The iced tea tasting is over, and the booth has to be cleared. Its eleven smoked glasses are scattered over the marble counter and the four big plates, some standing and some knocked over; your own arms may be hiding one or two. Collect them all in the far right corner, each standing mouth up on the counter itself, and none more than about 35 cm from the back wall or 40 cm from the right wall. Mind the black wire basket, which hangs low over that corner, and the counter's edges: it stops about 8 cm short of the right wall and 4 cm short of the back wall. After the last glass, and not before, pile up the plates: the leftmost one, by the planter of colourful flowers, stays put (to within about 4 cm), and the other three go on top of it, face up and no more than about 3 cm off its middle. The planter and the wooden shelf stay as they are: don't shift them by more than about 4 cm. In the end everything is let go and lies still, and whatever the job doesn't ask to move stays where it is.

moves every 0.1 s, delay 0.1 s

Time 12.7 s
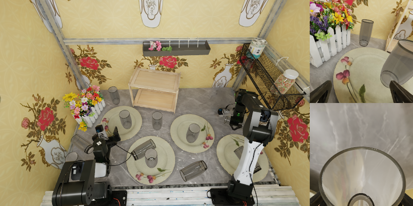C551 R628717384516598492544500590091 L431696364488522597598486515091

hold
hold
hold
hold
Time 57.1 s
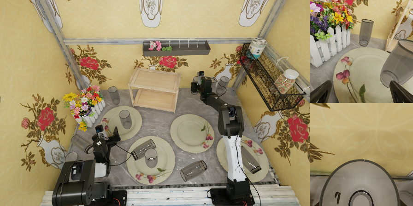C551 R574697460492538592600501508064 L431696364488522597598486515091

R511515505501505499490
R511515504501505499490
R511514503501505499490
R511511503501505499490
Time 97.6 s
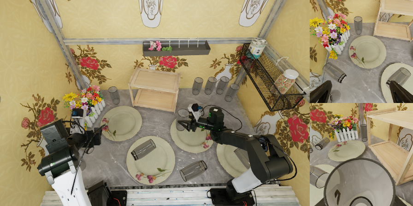C551 R536682374414522546549511587064 L431643333502561579600499498091

R530511535496516498490
R525510528496514498490
R525509528497513498490
R527507529498514498490
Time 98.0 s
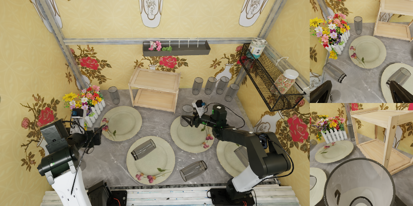C551 R543683383420524555559512580064 L431643333502561579600499498091

R532507535498516498490
R527508528497514498490
R527508527498513498490
R528508528498514497490
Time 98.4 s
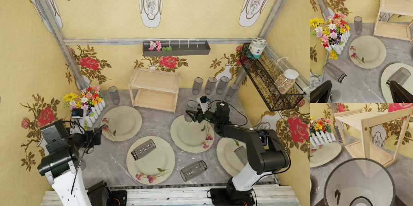C551 R551682391428524565568511572064 L431643333502561579600499498091

R534508533498516497490
R529508526498513498490
R529509526498513498490
R530510526498514498490
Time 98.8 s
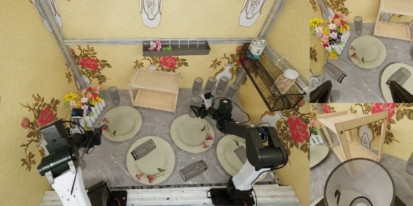C551 R559682399436525572576510564064 L431643333502561579600499498091

R536509532498516498490
R530507525498513498490
R531507525499513498490
R532508526499514498490
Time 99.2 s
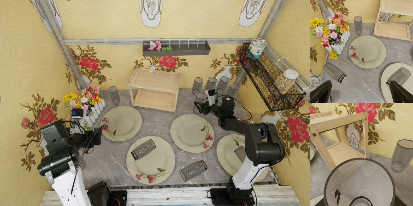C551 R567682407445525579583508555064 L431643333502561579600499498091

R537509531499516498490
R531509524499513498490
R532507524500514498490
R533506525500514498490
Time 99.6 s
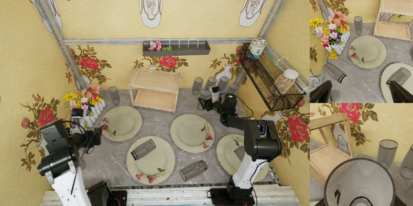C551 R576684414454525585589507546064 L431643333502561579600499498091

R539506531501516498490
R533506523500513498490
R534506523500514498490
R535506524501514498490
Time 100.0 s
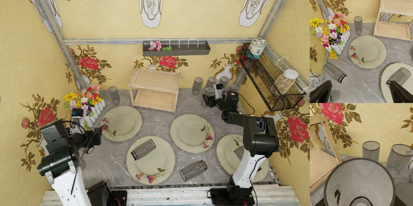C551 R585684421464525590593506536064 L431643333502561579600499498091

R540506530502515498490
R533508522501513498490
R535508521501514498490
R535506523502514498490
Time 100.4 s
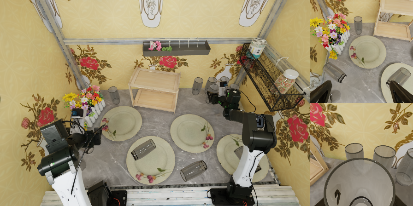C551 R594686428474525593597504525064 L431643333502561579600499498091

R540505530503516497490
R534505522503513498490
R535508522503514498490
R534510521503513498490
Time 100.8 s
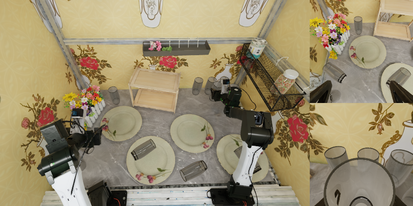C551 R602687435484524596599503516064 L431643333502561579600499498091

R530508522504512498490
R525513516503511498490
R519516510503509498490
R514516509503507498490
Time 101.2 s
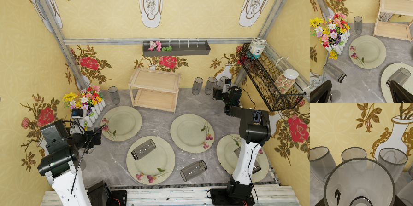C551 R608691441491523597600502509064 L431643333502561579600499498091

R512515508503506499490
R511511507504505499490
R510504505504505499490
R510502504504505498490
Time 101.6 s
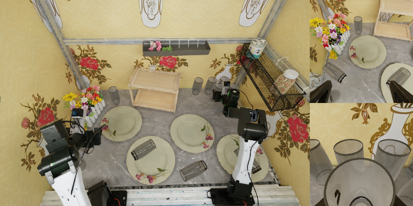C551 R609697442492523597600502507064 L431643333502561579600499498091

R509502504504505498490
R509505503504504498490
R508509503503504499490
R508510502502504499490
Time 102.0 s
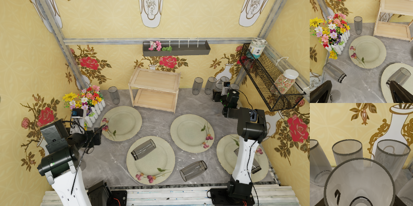C551 R609698442493521597600501507064 L431643333502561579600499498091

R508507502502504499490
R508504501502504499490
R508502501502504499490
R508502501502504499490
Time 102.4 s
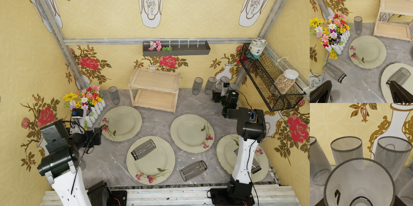C551 R609699442493521597600502507064 L431643333502561579600499498091

R508503501501504499490
R508503501501504499490
R507504501501503499490
R505503501
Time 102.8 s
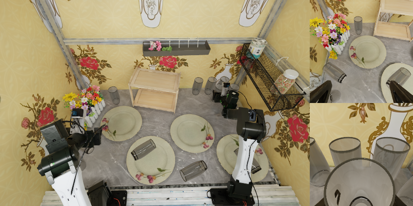C551 R610699443495520598600501505064 L431643333502561579600499498091

R503501500
hold
hold
hold
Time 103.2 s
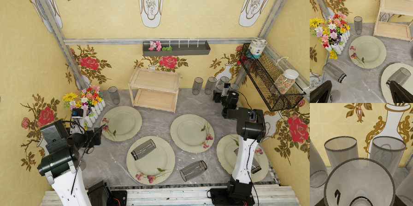C551 R611699443497520598600501503064 L431643333502561579600499498091

hold
R499500500500500500527
R499500500500500500527
R499500500500500500524
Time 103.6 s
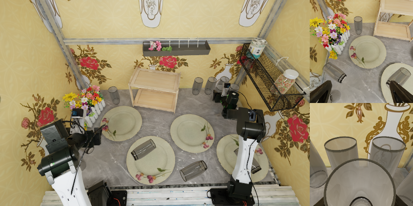C551 R611697443497517598600500503089 L431643333502561579600499498091

R499506499497500500500
R499508483495500500500
R500506468495500500500
R501503455496500500500
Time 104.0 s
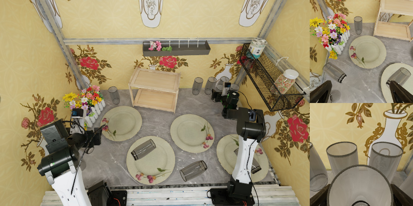C551 R611700440497519598600501503090 L431643333502561579600499498091

R498489452498500501500
R494477455499500501500
R492477469
R481483474495501504500
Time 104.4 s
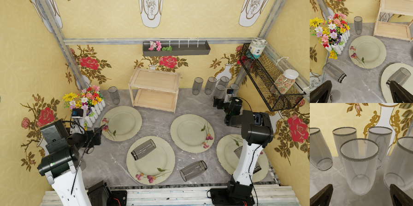C551 R612697426499522597600501501090 L431643333502561579600499498091

R471493474488502507500
R470504472484503508500
R464507472481504510500
R465512471478506511500
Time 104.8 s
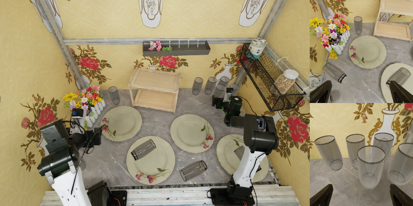C551 R603690421498527596600506500090 L431643333502561579600499498091

R474519473478506509500
R471520470477507509500
R470520469475508510500
R476517473479507508500
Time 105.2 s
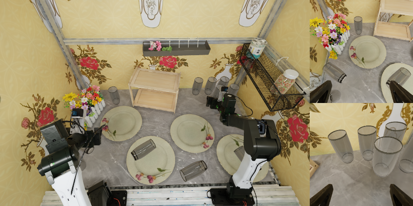C551 R593692415499543590599514494090 L431643333502561579600499498091

R472509473479507508500
R471505472479508508500
R474504473480508508500
R469503469480508508500
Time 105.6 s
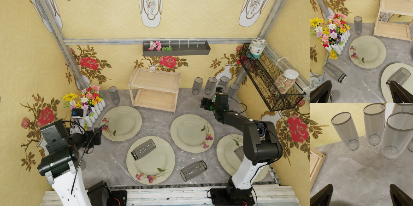C551 R582692411499557582597520487090 L431643333502561579600499498091

R469506466478509508500
R474507467480508507500
R472505465479508507500
R473505462479509506500
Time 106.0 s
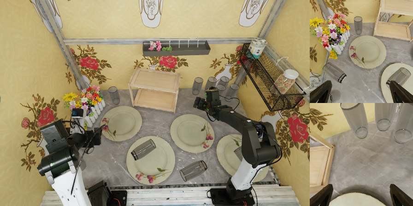C551 R571692405498569573595525479090 L431643333502561579600499498091

R473503463479510506500
R469504461478509506500
R470507459477510506500
R474512460476510504500
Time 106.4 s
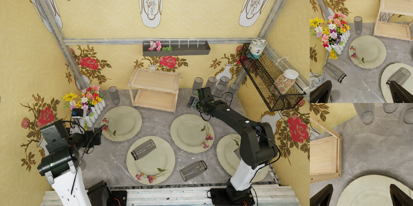C551 R559687399495577564591530470090 L431643333502561579600499498091

R474518458475510504500
R474522456474510503500
R476520456474509502500
R473516455475509503500
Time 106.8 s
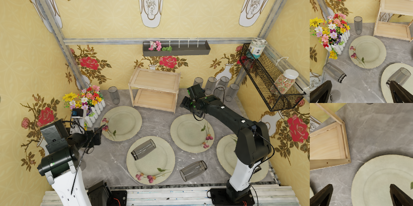C551 R548687391493586551586531460090 L431643333502561579600499498091

R472514455475509503500
R471514452474509503500
R482515460478507501500
R483515459478507501500
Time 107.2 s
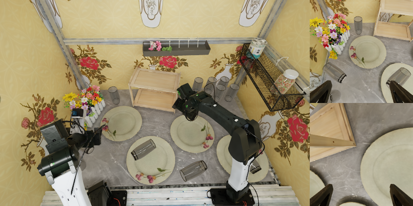C551 R536686384489592539581530450090 L431643333502561579600499498091

R482514457477508501500
R474511455476508502500
R481511461480506500500
R482512458479506500500
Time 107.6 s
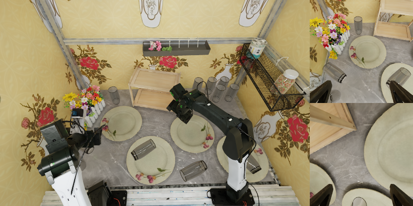C551 R527686377486595528577529442090 L431643333502561579600499498091

R482512457478507500500
R475510455476508500500
R483511461480506499500
R483511458479506499500
